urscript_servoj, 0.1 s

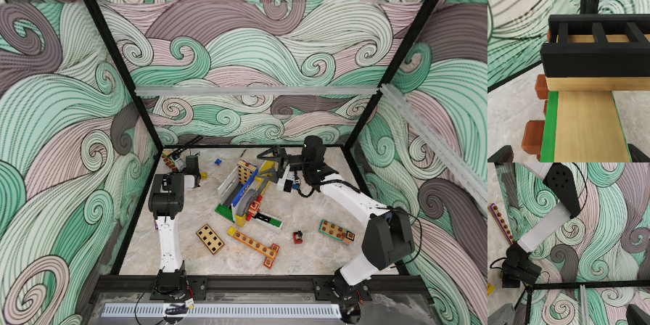R joints 22 94 74 16 -73 -90, 319 1 344, -10 100 -2, 7 3 100, 88. L joints 0 130 76 19 -42 -25, 544 420 45, 60 68 -42, 75 -66 0, 85. Camera -116 52 876, 65 1 -76, 0 -100 -1
servoj([0.3840, 1.6357, 1.2920, 0.2763, -1.2768, -1.5622]) # right
rq_move(22) # right
servoj([0.0006, 2.2620, 1.3249, 0.3338, -0.7396, -0.4385]) # left
rq_move(28) # left

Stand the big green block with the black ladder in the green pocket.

servoj([0.0027, 2.2673, 1.3298, 0.3374, -0.7303, -0.4343]) # left
rq_move(35) # left
